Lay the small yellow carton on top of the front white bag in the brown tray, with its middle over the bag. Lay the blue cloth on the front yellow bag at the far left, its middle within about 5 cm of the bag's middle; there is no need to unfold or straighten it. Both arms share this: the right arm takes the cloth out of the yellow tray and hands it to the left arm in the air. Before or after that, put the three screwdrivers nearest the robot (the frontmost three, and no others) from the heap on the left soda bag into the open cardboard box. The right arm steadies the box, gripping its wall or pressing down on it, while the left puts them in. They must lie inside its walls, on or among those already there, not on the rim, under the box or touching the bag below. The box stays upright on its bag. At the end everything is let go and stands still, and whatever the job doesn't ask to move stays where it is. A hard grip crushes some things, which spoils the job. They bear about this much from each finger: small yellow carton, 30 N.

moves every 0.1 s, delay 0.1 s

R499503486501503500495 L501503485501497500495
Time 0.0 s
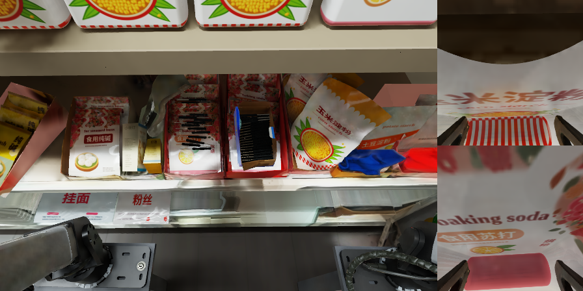C558 R598534336504555583600501495093 L434534337503554584600498497094

R498506472501506500495 L502506471501494501495
R496507459502509499494 L503507458502491501494
R497501467503507499494 L502501467503493501494
R498504467502509500494 L501505467502492500494
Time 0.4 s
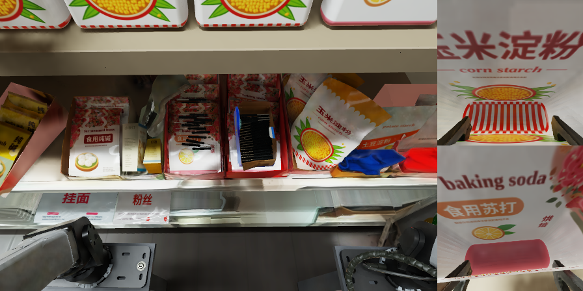C558 R597535328508554584600500491087 L436535328499552585600500502086

R498510467500509501494 L500511467500491499494
R499517463498511502494 L500518463499490499494
R494521460499509502494 L504521461499492500494
R489524460500508501494 L506524462500495501494
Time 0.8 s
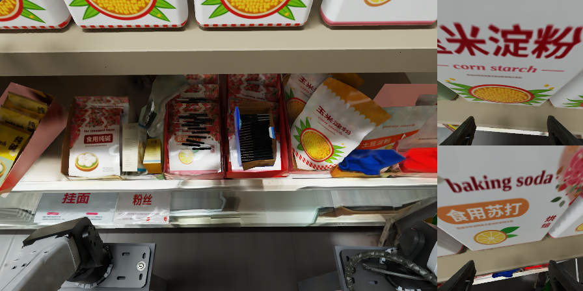C558 R595536317514550585599499484079 L437537317493549587600500508077

R491523470499506502494 L504522472499496501494
R491527479498501503494 L504527483498500502494
R495531486497500503494 L507531491498505504494
R488533490497495503494 L507533494499507504494
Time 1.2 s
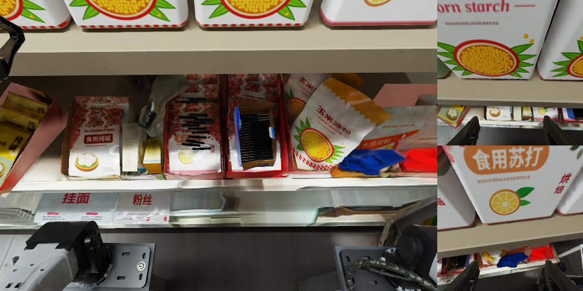C558 R589544308512551585599500486071 L442546308496550587600502504069

R480531493499490503494 L511529497501510505494
R478530496500489504494 L514525500503512505494
R480531498501490504494 L518525502503515505494
R481529500501491504494 L517527502503514505494
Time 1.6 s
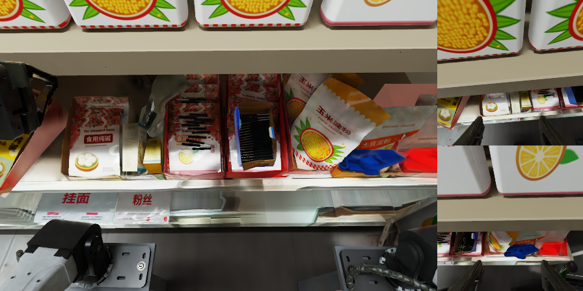C558 R582557305497556583600502502063 L446558306505553585599506491060

R479528501502490504494 L516526502504513505494
R478526501502490505494 L516526502504514505494
R479527501502491505494 L517526502504514505494
R479527502503491506494 L516526502504513505494
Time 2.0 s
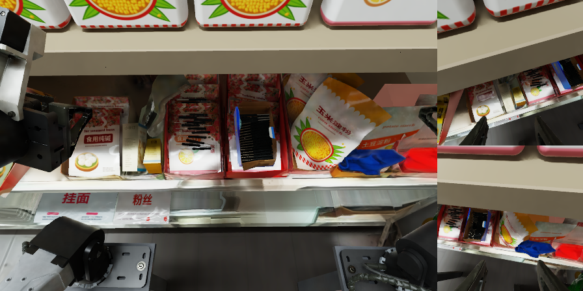C558 R573569304483558580598504518054 L452570306516554582596510474051

R478526502503490506494 L520526501503515505494
R476526502502489506494 L519526502503515504494
R471525501502486507494 L516526503503513504494
R470526500502485507494 L517526503504514504494
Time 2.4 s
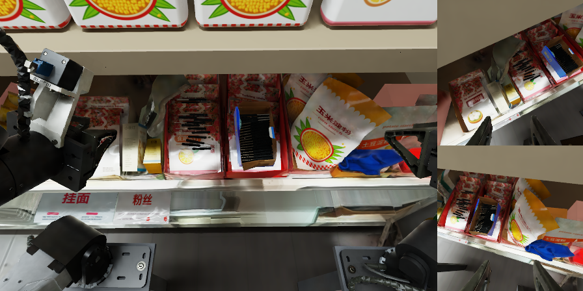C558 R567581304472559576595507529046 L458582306526556578590515459042

R469526502502484507494 L522527503504518504494
R468525504502483507494 L524527505503520504494
R469521505502483507494 L522523506503519503494
R470519511500488511494 L522522510505519504494
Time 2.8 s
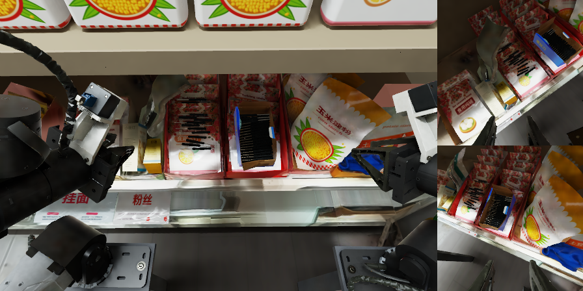C558 R559594305460560570590512541038 L463594307533559573582520447033

R468517515498493515494 L525524513508521506494
R472512516497496515494 L522520513508519505494
R472513520495498517494 L521519517508519506494
R472512525494500519494 L521518522509520507494
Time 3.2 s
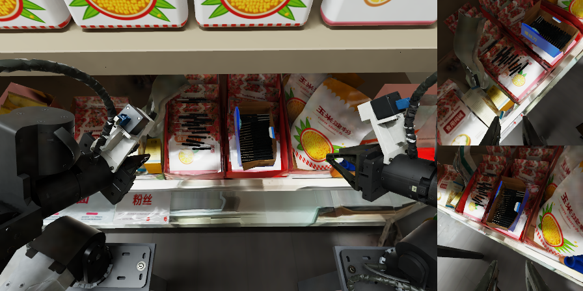C558 R552603308451560563586523546030 L467604310540561568571526435025

R476509523495501518494 L519515521509518506495
R475509524495501518494 L519516521510518506500
R475504524497501519494 L519512522511518505500
R476504525497501519494 L518512522511517505500
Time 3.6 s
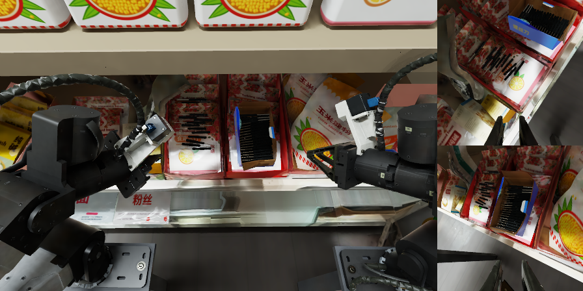C558 R546611314444560558583538540022 L472613315545564563558533425019

R482499518499501515494 L514505517509513503500
R484493517501501514494 L513500515510512501500
R485492515502501513494 L512498514510511500500
R486496514501501511494 L511502512508510501500
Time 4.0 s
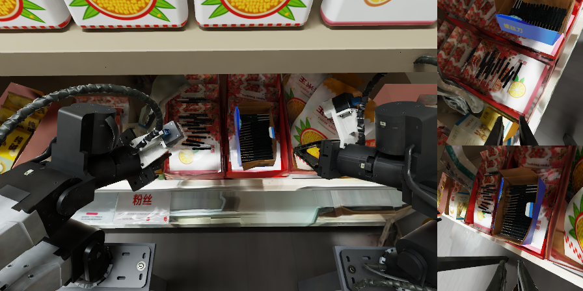C558 R542615319439557555579550536014 L475618320548564560547539421019

R489502511499501509495 L509505509505509501500
R491499509500500508495 L508502508505508501500
R491496509501500508495 L508500508506507500500
R492496509501500508495 L508501507505506500500
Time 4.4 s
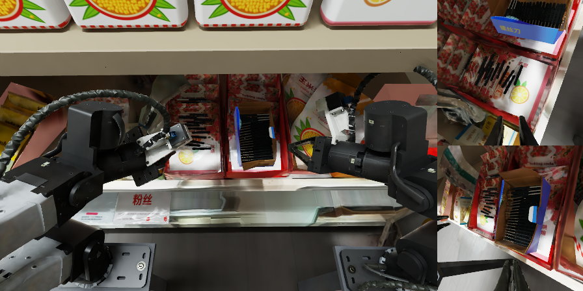C558 R539618322436555554576556533002 L476621322550564559540543419019

R492499507500500507500 L507503506504506500500
R494500506499500506500 L507503505503506500500
R495498504500500505500 L506500503503505499500
R497496503501500504507 L505498501503504498500
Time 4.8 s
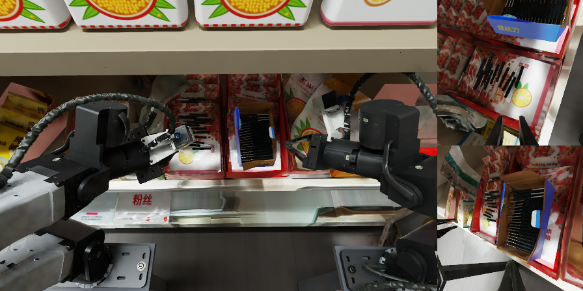C558 R538619324434553553574559532000 L477623324550564557536545418019

R498495502501500503500 L504496500503503498500
R498497501 L504497499502503498500
L503498499501503498500
L503498498501503498500
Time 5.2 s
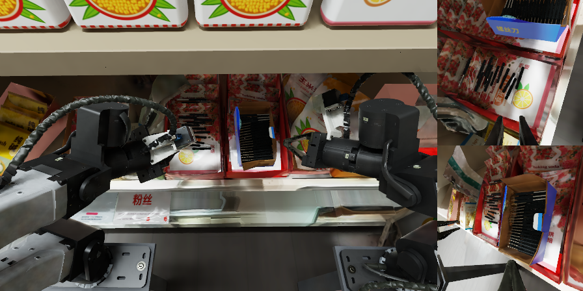C558 R537618325433551554573560533000 L478623325551563558535546418019

L502499498
L502499499
hold
hold
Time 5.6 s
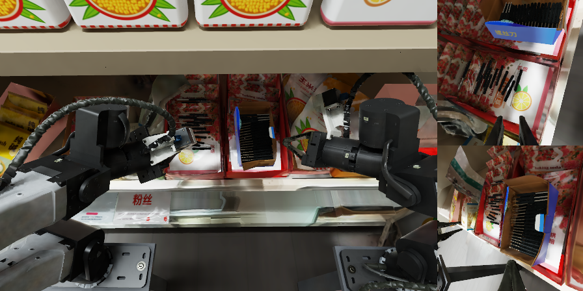C558 R537618325432550554572561533000 L478623324554562557533547418019

hold
hold
R499506509501497501500 L505506503499501503500
R497510519501495502500 L510511506499503505500
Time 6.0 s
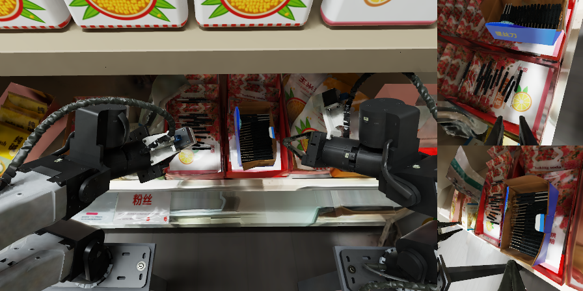C558 R537618325432550554572562533000 L479623324554562557533547418019

R495511528503492502500 L514513510499505507500
R490504532506489503500 L515512514501505508500
R487490537513488505500 L516505520504505508500
R486489536514488506500 L517501524507505508500
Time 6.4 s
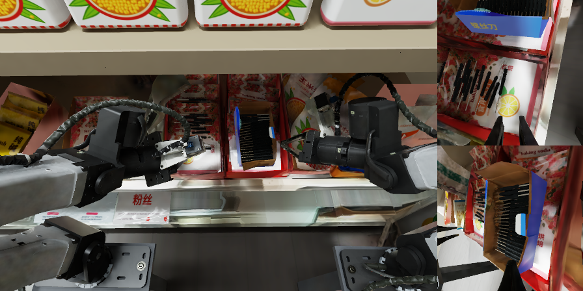C558 R538627331430554547570565530000 L482631323553570548525541412019

R489495523511490504500 L517503523506505508500
R492499513509493503500 L516506521505505508500
R494500506508495501500 L515506519504505508500
R495501505507496501500 L513505517504504507500
